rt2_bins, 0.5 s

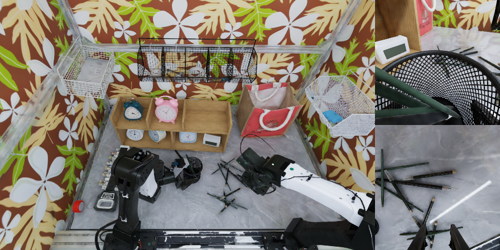R 197 -171 102, 24 -3 -97, -64 -75 -14, 30. L 282 66 46, 34 -92 -19, -94 -35 1, 83. Camera -124 97 872, 64 -1 -77, 0 -100 1

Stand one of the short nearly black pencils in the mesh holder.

0 135 139 109 131 152 100 173 128 128 128 128 128 128 44
